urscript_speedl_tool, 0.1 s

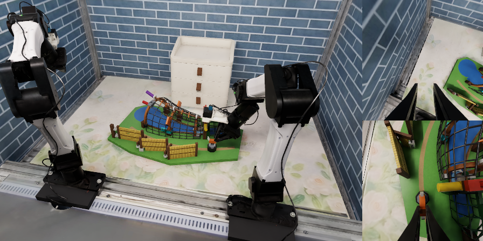R 137 628 699, -53 85 5, 11 0 99, 11. L -444 416 832, -8 82 56, 99 -1 15, 31. Camera 704, 0 62 79, 100 0 0

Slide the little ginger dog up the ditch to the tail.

speedl(in_tool([-0.025, 0.004, -0.015, 0.01, -0.04, -0.05]), a=5) # right
rq_move(255) # right
speedl(in_tool([0.000, 0.000, 0.000, 0.00, 0.00, 0.00]), a=5) # left
rq_move(169) # left
